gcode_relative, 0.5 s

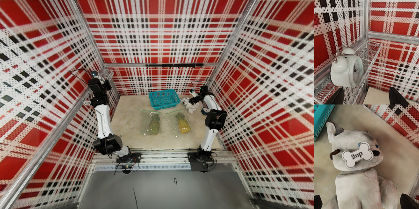R 534 -344 163, 57 16 -80, 53 -82 21, 95. L 433 474 479, 93 36 -8, 37 -93 2, 60. Camera -136 66 883, 64 -1 -77, -1 -100 0

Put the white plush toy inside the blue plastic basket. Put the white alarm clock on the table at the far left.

T1 G91 G1 X11.0 Y-1.5 Z-1.6 A-1.2 B3.8 C3.0 S94.6
T2 G91 G1 X5.7 Y27.8 Z7.8 A0.0 B0.2 C2.4 S59.0
